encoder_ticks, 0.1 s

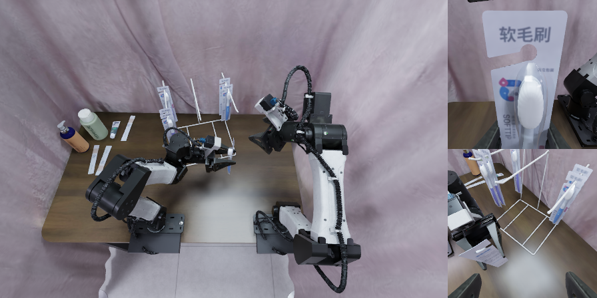R joints -2 57 76 -71 -43 -41, 213 -123 336, 48 66 -58, 81 -58 1, 79. L joints -29 81 19 63 63 0, 185 -46 209, -4 -100 1, -100 4 -2, 41. Camera -183 -11 907, 50 -1 -87, 0 -100 1
2021,2696,2916,1239,1559,1579,79,1718,2964,2264,2764,2767,2044,41

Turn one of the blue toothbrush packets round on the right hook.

1938,2660,2868,1320,1597,1667,80,1605,2905,2243,2715,2491,2044,37
